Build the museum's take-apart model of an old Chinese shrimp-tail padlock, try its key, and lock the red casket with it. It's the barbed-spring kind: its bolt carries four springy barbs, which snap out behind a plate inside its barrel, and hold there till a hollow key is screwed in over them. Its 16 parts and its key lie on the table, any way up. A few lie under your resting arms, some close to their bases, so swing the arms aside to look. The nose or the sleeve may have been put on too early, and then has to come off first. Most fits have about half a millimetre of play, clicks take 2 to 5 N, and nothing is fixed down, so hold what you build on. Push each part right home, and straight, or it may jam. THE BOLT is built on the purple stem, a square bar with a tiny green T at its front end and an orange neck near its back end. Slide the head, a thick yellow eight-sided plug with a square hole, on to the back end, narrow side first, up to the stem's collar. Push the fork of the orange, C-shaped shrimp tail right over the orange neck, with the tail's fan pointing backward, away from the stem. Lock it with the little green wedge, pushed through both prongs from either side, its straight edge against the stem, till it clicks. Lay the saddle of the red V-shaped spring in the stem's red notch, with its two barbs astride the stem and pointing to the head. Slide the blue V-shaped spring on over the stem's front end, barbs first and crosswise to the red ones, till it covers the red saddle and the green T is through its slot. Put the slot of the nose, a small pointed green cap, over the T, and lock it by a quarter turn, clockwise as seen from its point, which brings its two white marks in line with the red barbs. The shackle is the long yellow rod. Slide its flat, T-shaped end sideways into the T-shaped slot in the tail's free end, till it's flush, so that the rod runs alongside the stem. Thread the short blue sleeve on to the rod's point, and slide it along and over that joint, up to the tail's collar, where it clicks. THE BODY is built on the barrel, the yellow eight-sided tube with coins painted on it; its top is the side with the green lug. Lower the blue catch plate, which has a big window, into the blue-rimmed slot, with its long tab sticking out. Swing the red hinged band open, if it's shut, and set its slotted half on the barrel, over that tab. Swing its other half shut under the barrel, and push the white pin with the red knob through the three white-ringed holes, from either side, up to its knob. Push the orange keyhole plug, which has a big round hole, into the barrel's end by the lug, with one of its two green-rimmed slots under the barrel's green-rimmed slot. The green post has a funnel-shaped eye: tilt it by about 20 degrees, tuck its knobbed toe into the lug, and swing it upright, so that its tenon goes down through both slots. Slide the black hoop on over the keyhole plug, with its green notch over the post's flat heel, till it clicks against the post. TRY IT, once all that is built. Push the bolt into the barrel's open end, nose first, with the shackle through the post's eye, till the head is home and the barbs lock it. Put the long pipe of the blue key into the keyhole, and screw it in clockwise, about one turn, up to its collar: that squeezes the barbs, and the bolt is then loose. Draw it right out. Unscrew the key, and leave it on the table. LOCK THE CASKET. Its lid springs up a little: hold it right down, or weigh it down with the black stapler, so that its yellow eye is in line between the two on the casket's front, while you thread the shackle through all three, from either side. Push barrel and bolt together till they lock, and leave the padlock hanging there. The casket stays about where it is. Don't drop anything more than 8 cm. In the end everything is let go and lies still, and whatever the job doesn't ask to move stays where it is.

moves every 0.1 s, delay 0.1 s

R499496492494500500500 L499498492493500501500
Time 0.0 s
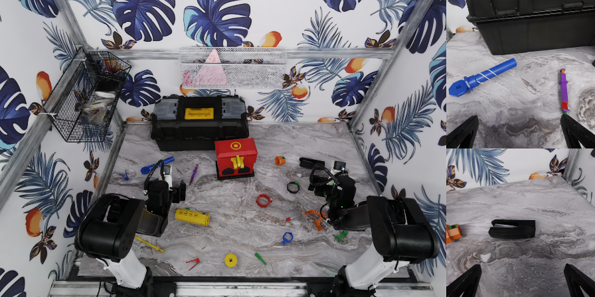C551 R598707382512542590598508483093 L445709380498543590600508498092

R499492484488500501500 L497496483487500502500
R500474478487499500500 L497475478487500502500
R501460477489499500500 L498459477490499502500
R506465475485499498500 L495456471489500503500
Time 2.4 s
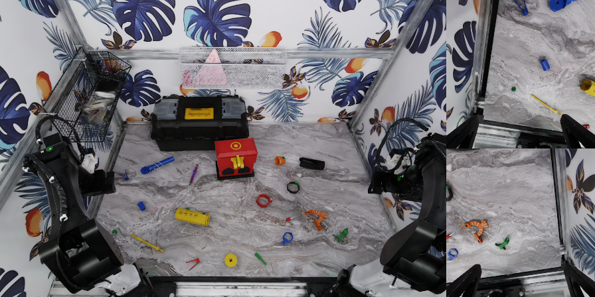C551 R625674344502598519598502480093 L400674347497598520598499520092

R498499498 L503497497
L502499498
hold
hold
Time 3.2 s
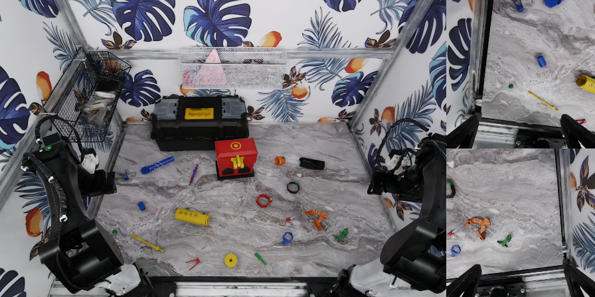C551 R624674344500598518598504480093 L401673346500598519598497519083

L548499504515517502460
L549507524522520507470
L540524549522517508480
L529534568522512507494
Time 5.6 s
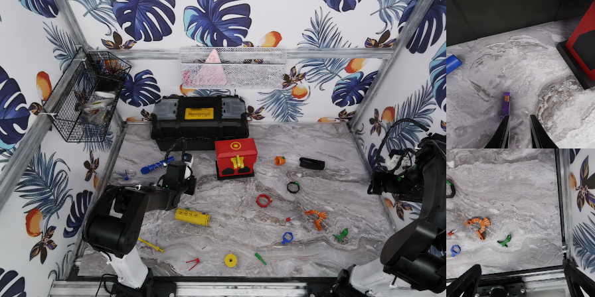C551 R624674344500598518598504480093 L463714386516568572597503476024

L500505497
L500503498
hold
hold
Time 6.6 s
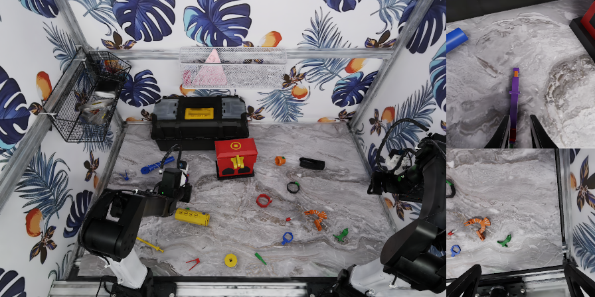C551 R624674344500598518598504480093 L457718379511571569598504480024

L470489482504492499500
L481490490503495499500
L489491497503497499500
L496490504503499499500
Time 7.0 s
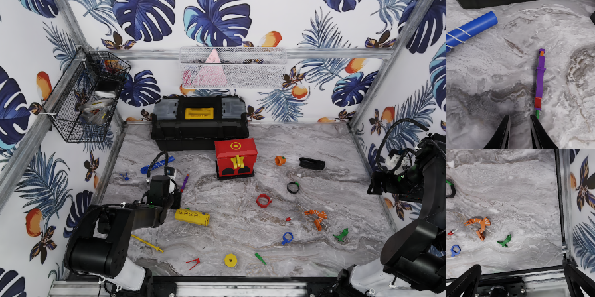C551 R624674344500598518598504480093 L448718372506571570599504488024

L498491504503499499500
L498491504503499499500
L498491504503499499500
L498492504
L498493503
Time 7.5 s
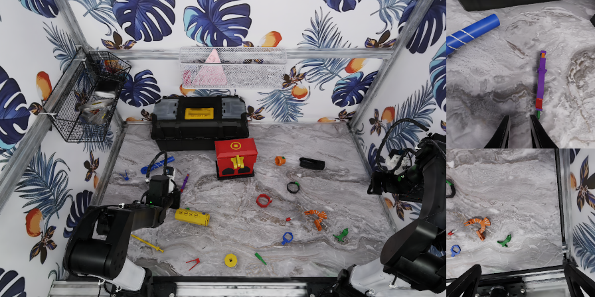C551 R624674344500598518598504480093 L448717372506570571599503489024

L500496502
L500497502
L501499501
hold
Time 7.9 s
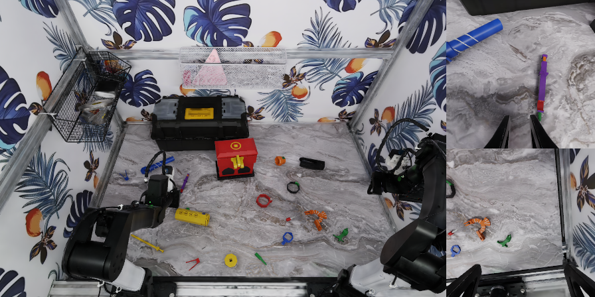C551 R624674344500598518598504480093 L447715373505569572599503489024

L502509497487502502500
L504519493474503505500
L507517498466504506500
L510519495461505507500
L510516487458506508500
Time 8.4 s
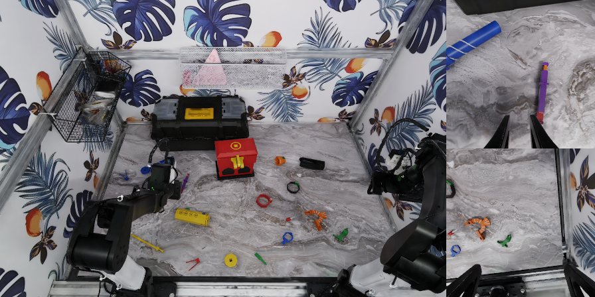C551 R624674344500598518598504480093 L448714379504578562599504489024

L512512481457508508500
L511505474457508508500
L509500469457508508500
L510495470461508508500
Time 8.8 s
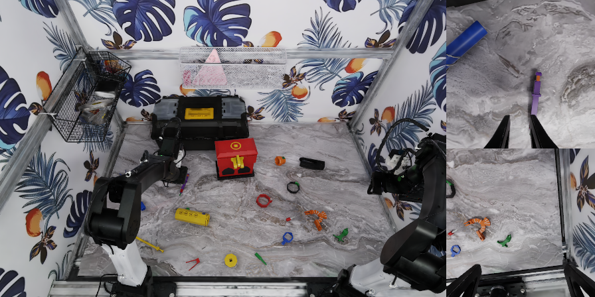C551 R624674344500598518598504480093 L452710385501593537599505484024

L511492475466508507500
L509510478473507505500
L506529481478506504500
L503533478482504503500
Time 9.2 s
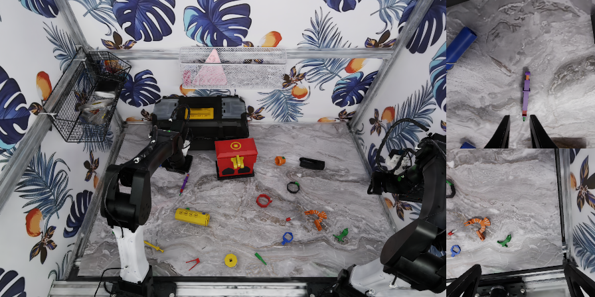C551 R624674344500598518598504480093 L456705387498598519597506478024

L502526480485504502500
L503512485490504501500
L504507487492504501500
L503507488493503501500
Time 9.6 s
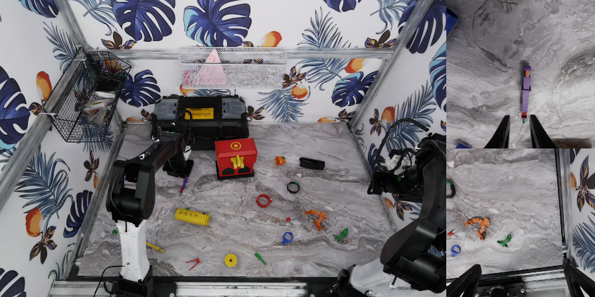C551 R624674344500598518598504480093 L456711385497599511597505477024

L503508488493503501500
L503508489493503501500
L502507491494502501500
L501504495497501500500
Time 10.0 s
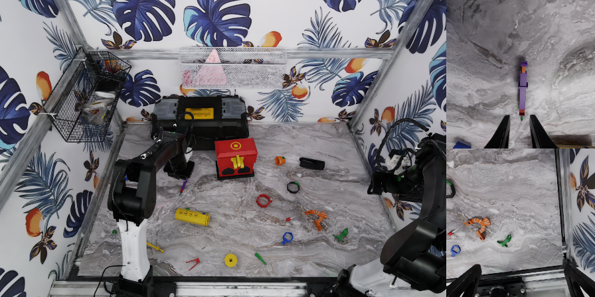C551 R624674344500598518598504480093 L456712383496600506597505475024

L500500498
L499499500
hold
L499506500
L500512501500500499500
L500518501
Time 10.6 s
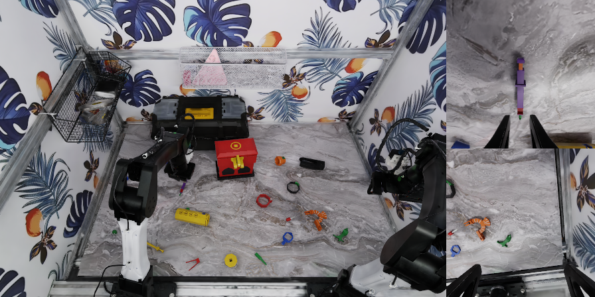C551 R624674344500598518598504480093 L457713382497600504596504474024

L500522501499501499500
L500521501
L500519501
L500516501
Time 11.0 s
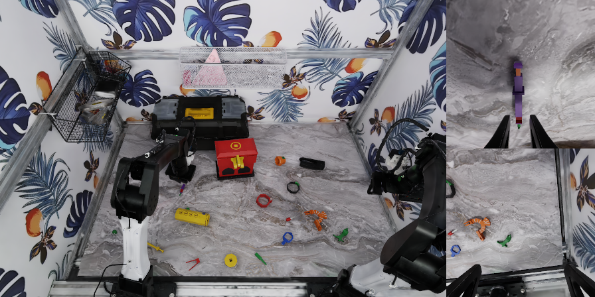C551 R624674344500598518598504480093 L457718382497600503596503472024

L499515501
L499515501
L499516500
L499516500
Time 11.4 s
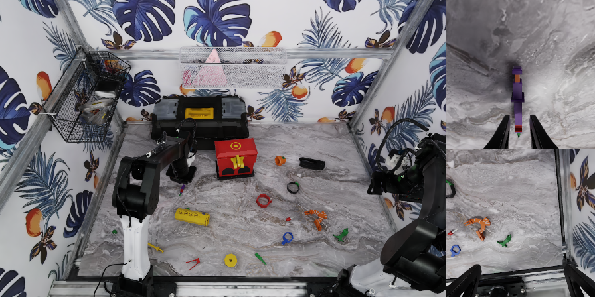C551 R624674344500598518598504480093 L457720383498600504596503472024

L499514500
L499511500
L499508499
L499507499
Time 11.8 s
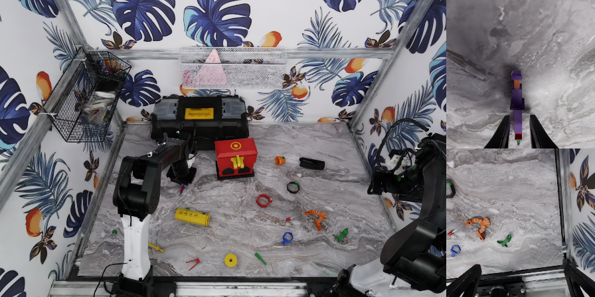C551 R624674344500598518598504480093 L457722383498600504596503472024

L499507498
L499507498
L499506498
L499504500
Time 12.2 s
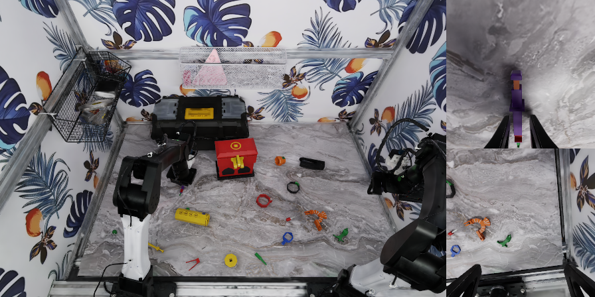C551 R624674344500598518598504480093 L457723382498600504596503472024

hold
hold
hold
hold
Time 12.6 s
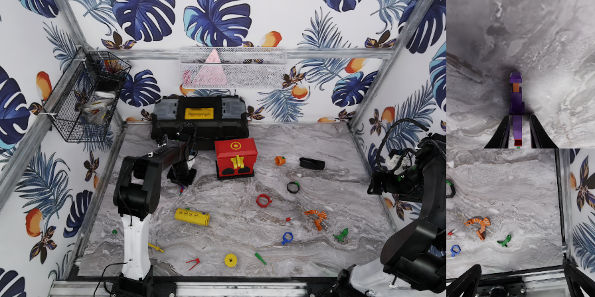C551 R624674344500598518598504480093 L457724383498600504596503472024

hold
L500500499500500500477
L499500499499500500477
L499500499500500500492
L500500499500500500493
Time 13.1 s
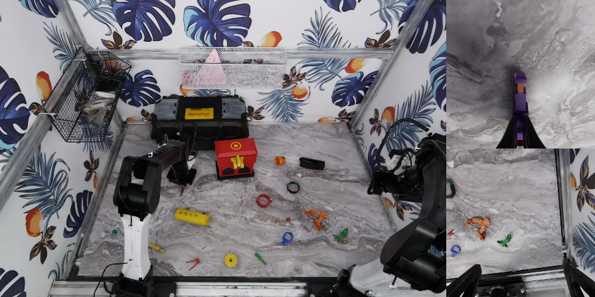C551 R624674344500598518598504480093 L457724383498600504596503472008

L500500499500500500493
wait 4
R485504512500505503463 L498489494497500500493
R470507524500511506463 L497479489495500501493
R450512533499512509480 L498470494497500500493
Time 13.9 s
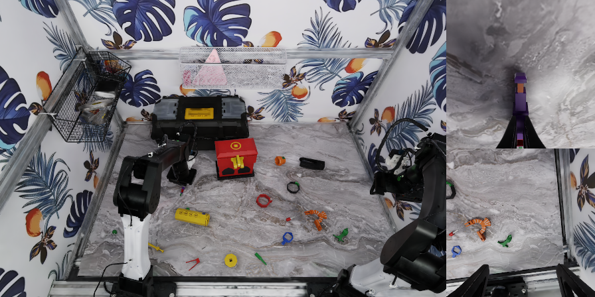C551 R622674345499598517597505478066 L457724382498600503596503472008

R439516536498512511500 L501461504502500499493
R431518532497512511500 L502463511505500499493
R427519527496513512500 L502469510506500499493
R423520519494513511500 L501475507505500499493
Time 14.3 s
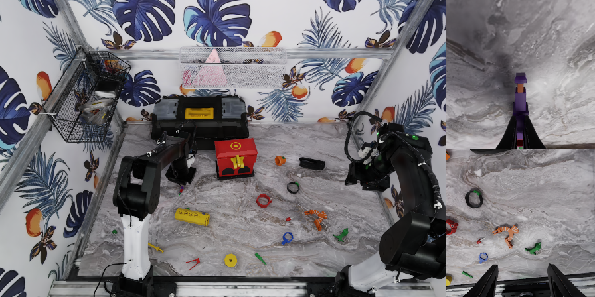C551 R603678355492599514596511474056 L457720381497600500596502472008

R422520514493513510500 L500479505504500499493
R421520505492513509500 L501479506504500499493
R421520499491513508500 L501479506504499499493
R422520491490513507500 L501481507504499499493
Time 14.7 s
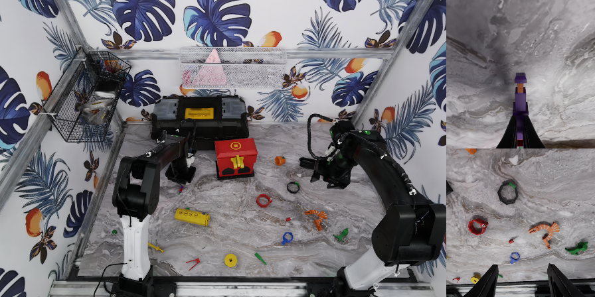C551 R577684359485599509593517468056 L457718381497600500596502472008

R423520486489513506500 L501486505504499499493
R425521478489513505500 L500495502
R427521472488513503500
R430520465488513502500 L500504499
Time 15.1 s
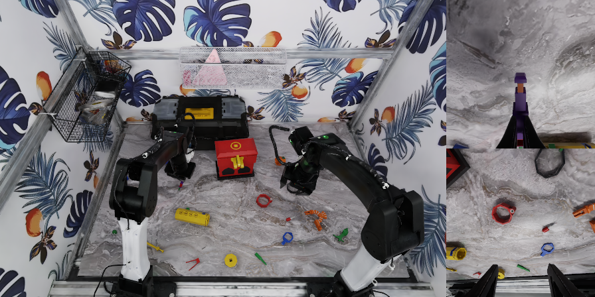C551 R552689355481598500590518461056 L457713383498600504596503472008

R432520461488513501500 L500504499
R437521454488512499500 L500504499
R440521450488512498500 L500504499
R446521444488512496500 L500504499
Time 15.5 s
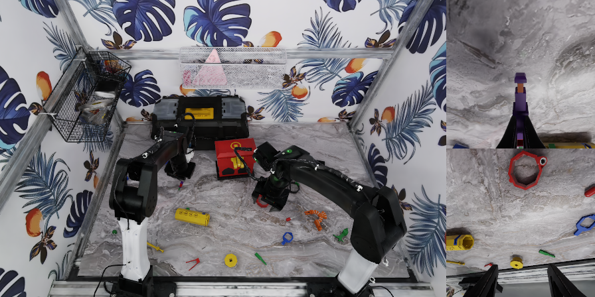C551 R529695342480598491588514455056 L457713383498600504596503472008

R450521441488512495500 L500504499
R454522440490510496500 L500504499
R456523441492508497500 L500503499
R472532449493505495500 L500503500
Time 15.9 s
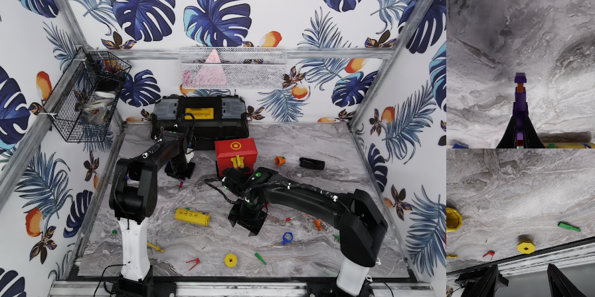C551 R512700323483597483587506451056 L457713383498600504596503472008

R486541458494503494500 L500503500
R497533476496503494500 L500502500
R500520489498503497500 L500502500
R498506498499503500500
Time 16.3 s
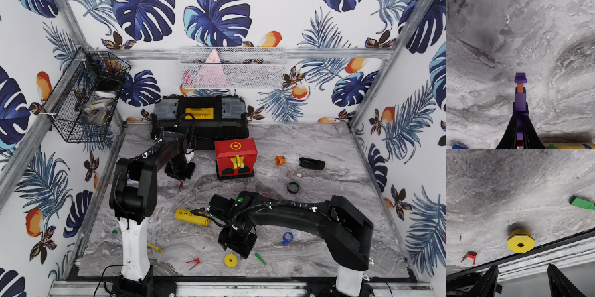C551 R506710311489597478586499450056 L457714382498600504596503472008

R500503498
R502503496
R503503496
R503503496
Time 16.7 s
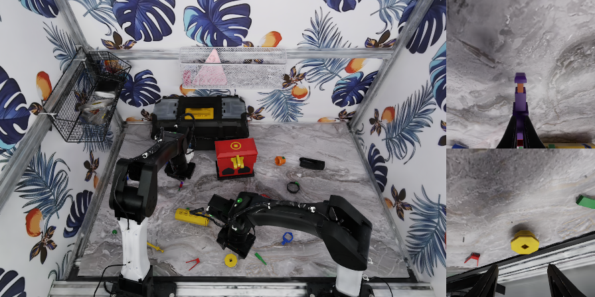C551 R506711311487597478586500448056 L457714382498600504596503472008

R502501497
R501500498
hold
hold
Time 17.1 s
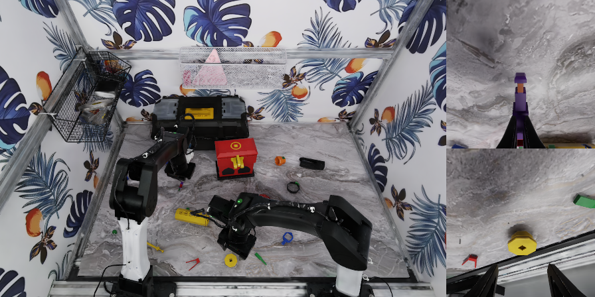C551 R506711311488597477585498448056 L457714382498600504596503472008

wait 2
R499506497
R498512496500499501500
R497517495
R495518496499499502500
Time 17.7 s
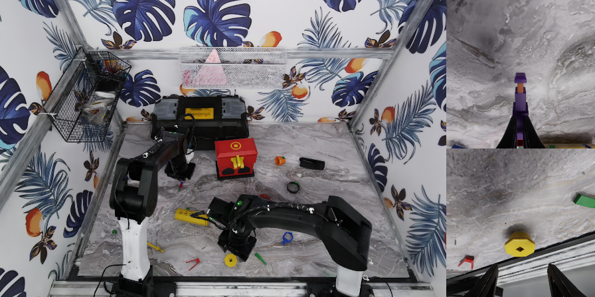C551 R506713309488597477586498448056 L457714382498600504596503472008

R493515499
R493514500
R494512500
R495511499
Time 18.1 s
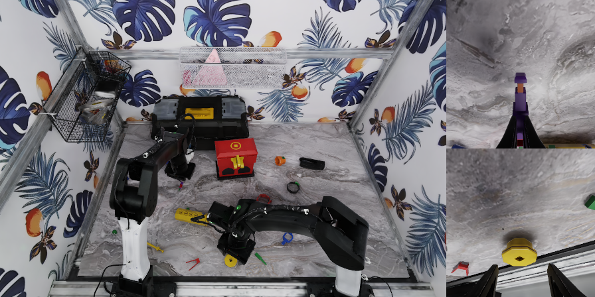C551 R506717308487596476586499449056 L457714382498600504596503472008

R496512499
R497512499
R497513499
R497510500
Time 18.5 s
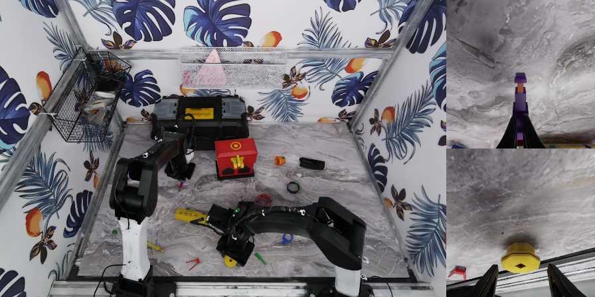C551 R505719307487596476586499449056 L457714382498600504596503472008

R497507500
R498505501
R499504501
R500504500
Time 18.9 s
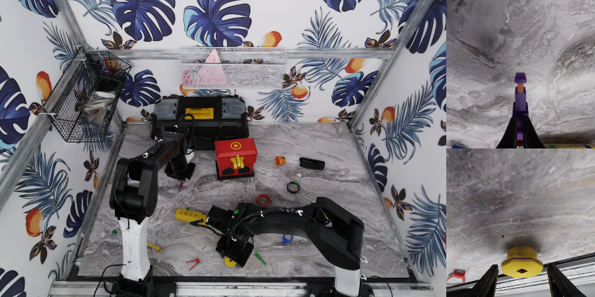C551 R504721307486596476586500449056 L457714382498600504596503472008

R500504500
R500504500
R500503500
hold
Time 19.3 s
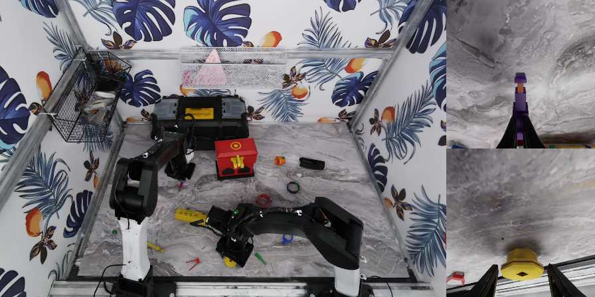C551 R504721307487596476586499449056 L457714382498600504596503472008

hold
hold
hold
R500499500500500501460
R500500500500500500460
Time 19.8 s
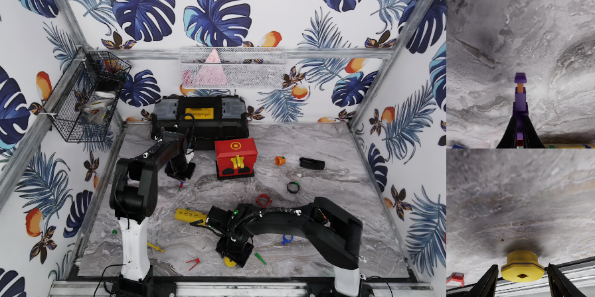C551 R504722307487596476586499449048 L457714383498600504596503472008

R500499500500500500461
R500499500500500500461
R500499500500500500461
hold
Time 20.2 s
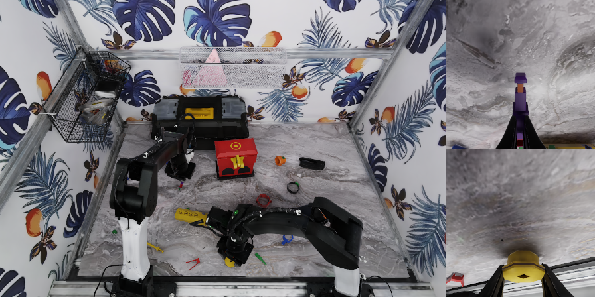C551 R504722307487596476586499449040 L457714383498600504596503472008

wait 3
R503484499498498501490 L512491494506507497493
R506469497496496501490 L525481488512514494493
R509456505495495506490 L538470473518522490493
R509445515495494512490 L549457466523529487493
R514442528496495518490 L558454465528533484493
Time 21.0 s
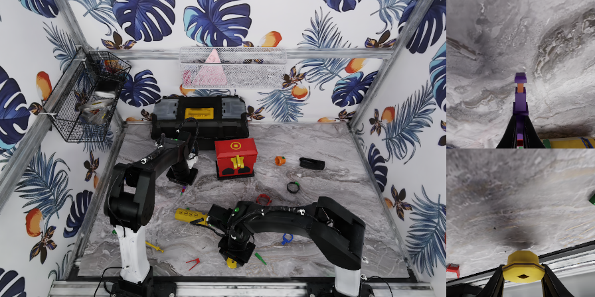C551 R506716306487595471587497451040 L463712375504599510593500462008

R519444534497495521490 L561459466529536483493
R524448534498495523490 L563466469529537483493
R525449532499494525490 L564469471529538483493
R528449529503495526490 L565468475530538482493
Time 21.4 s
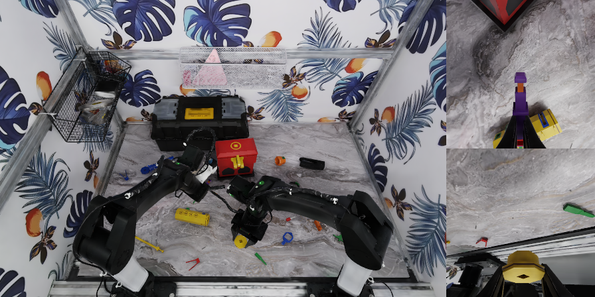C551 R513702318469590469585512449040 L480701361525593528574500433008

R530450527505495527490 L566465476532537480493
R530451523508496526490 L569466478532536479493
R530455520509497525490 L570467478531535479493
R527462515510497522490 L568473481528531481493
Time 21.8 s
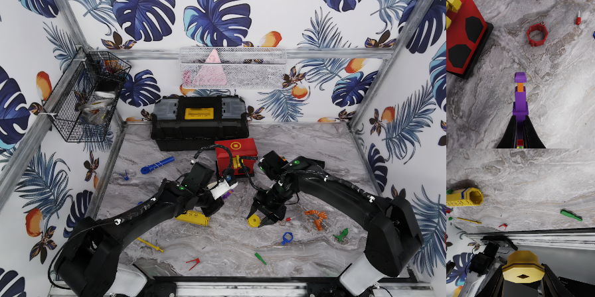C551 R523688330448582474579534448040 L498696351551579534546509411008

R525466513511498520490 L564478483525528482493
R520474513512500517490 L554487483519523485493
R516480513512502514490 L545498482514519489493
R508486508509500511490 L529499487510513492493
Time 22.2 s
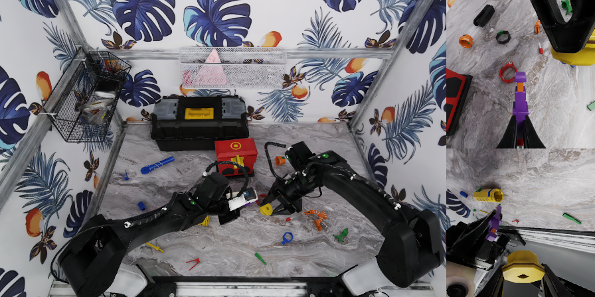C551 R532680335435574483570549449040 L516693344569565531523521405008

R502488506508499508490 L517495492508508494493
R498490505507498506490 L509490498506505494493
R498491504506498505490 L506491498505504495493
R499491503506498505490 L504493498504503496493
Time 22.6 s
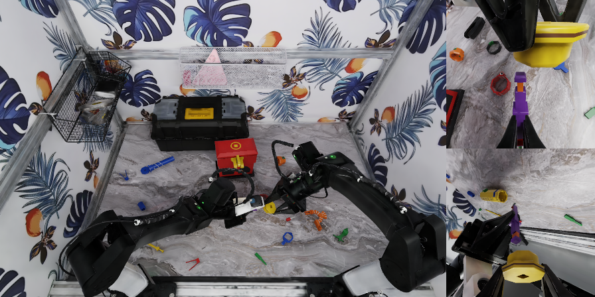C551 R534679336432572485568553449040 L521695342573562528517524404008

R499491503505498505490 L505493497504503496493
R499492503505499504490 L503494498504502497493
R500495502503499502490 L502494499503502497493
R499497501 L502495499502501498493
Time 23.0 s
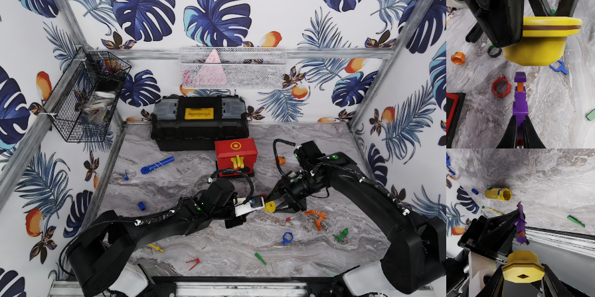C551 R534678336430570487567557452040 L521694342574560528516526405008

L501495499
L500496499
L500497499
hold
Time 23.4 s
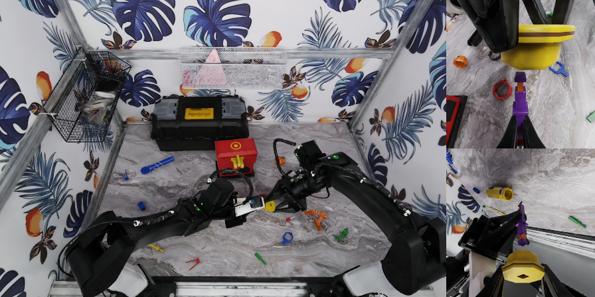C551 R533677336430570487566558453040 L522693342576558529515527405008

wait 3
R500502502500501501490
R499503504
R499505505500501502490
R499507505500501503490
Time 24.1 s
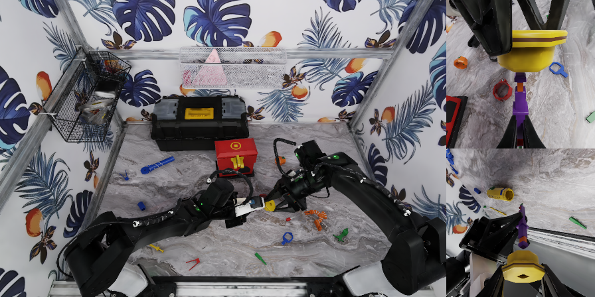C551 R533677337429570488566559453040 L522693341576558529515527405008

R499508503
R499508501
R499507500
R500506500
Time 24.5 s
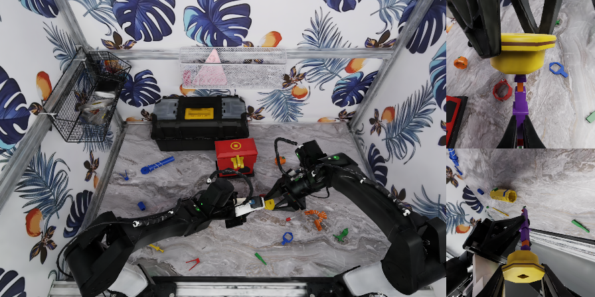C551 R533677338428568489564561454040 L522693341576558529515527405008

R500506499
R500507499
R500506499
R500504500
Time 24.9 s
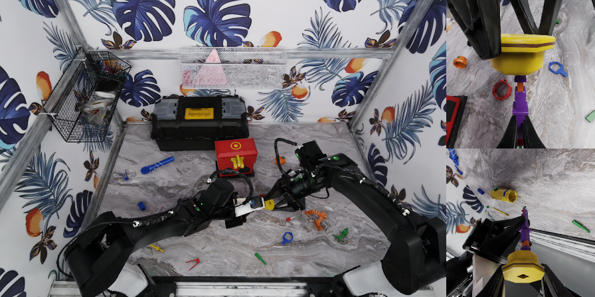C551 R533678338427568489564561453040 L522693341576559529515527405008

hold
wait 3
R500502499499499500490
R499503499498499500490
R499503499
